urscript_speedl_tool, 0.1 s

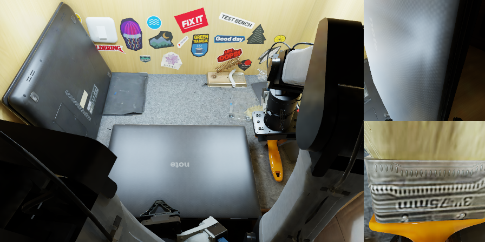R 233 533 375, 14 99 4, 99 -14 -4, 38. L -37 516 180, -12 56 82, 6 83 -55, 51. Camera 550, 1 77 64, 100 -1 0

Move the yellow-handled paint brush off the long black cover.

speedl(in_tool([0.000, 0.000, 0.000, 0.00, 0.00, 0.00]), a=5) # right
rq_move(195) # right
speedl(in_tool([0.000, 0.000, 0.000, 0.00, 0.00, 0.00]), a=5) # left
rq_move(112) # left
